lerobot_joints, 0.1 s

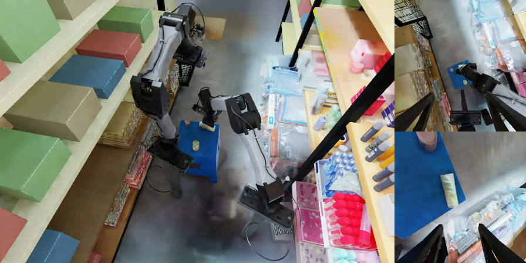R joints 56 146 105 -28 18 -39, 348 194 401, 44 10 -89, 90 0 44, 65. L joints 13 76 100 -84 7 10, 277 273 784, 50 -1 -87, 0 -100 2, 92. Camera -384 -143 1321, 53 31 -79, 52 -85 0
{"right_j1.pos": 56.1, "right_j2.pos": 145.7, "right_j3.pos": 105.3, "right_j4.pos": -28.5, "right_j5.pos": 18.1, "right_j6.pos": -39.4, "right_grip.pos": 71, "left_j1.pos": 12.6, "left_j2.pos": 76.1, "left_j3.pos": 99.6, "left_j4.pos": -83.7, "left_j5.pos": 7.5, "left_j6.pos": 10.2, "left_grip.pos": 100}

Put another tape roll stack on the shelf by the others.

{"right_j1.pos": 57.9, "right_j2.pos": 153.0, "right_j3.pos": 115.1, "right_j4.pos": -36.0, "right_j5.pos": 17.0, "right_j6.pos": -40.5, "right_grip.pos": 72, "left_j1.pos": 12.6, "left_j2.pos": 76.1, "left_j3.pos": 99.6, "left_j4.pos": -83.7, "left_j5.pos": 7.5, "left_j6.pos": 10.2, "left_grip.pos": 100}
